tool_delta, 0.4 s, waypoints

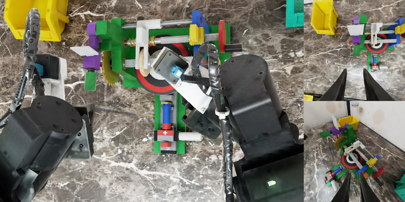R -112 516 75, -65 57 50, 61 0 79, 22. L -285 485 26, -8 88 47, 99 11 -4, 38. Camera 692, -31 95 8, 95 32 0

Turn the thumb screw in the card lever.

R498494496502500499501 L505495499496530474501
